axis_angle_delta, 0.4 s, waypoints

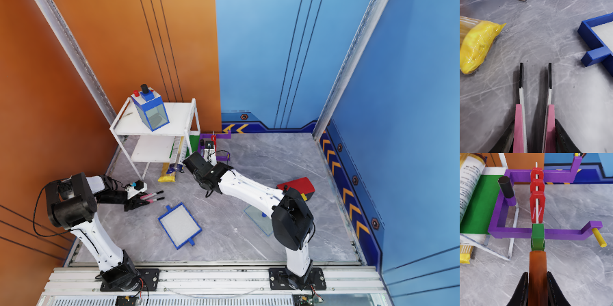R 376 13 203, 78 1 -63, 1 -100 -1, 18. L 325 329 15, 25 -72 -65, -95 -32 -1, 37. Camera -125 -63 879, 64 0 -76, -1 -100 -1

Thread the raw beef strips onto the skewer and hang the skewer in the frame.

right position: 0.8 0.3 0.1; rotation: 0.05 -0.76 -0.65 3.9; gripper: 0.0
left position: 0.0 0.0 0.0; rotation: -0.88 -0.45 0.16 0.1; gripper: 3.6
